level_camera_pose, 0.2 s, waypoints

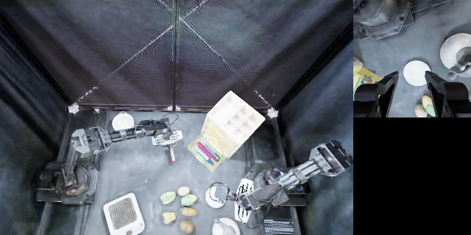R 289 941 84, 10 99 11, -28 13 -95, 42. L -1 1089 351, 17 98 -10, -97 15 -20, 12. Camera 1134, 2 90 44, 100 -3 0
R572735271510599511472513405042 L500772338517598490403515480012

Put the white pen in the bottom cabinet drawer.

L503763338538593497410536475000
